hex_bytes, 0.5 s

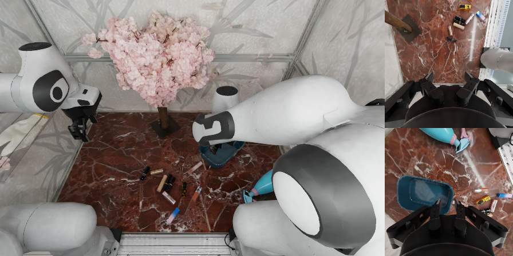R 108 705 474, 0 100 -1, -57 0 -82, 37. L -389 544 449, -2 100 1, 2 1 -100, 85. Camera 872, -1 76 65, 100 1 0

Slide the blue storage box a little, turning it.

6D887E9A57EF8029B194E800800800800800800000
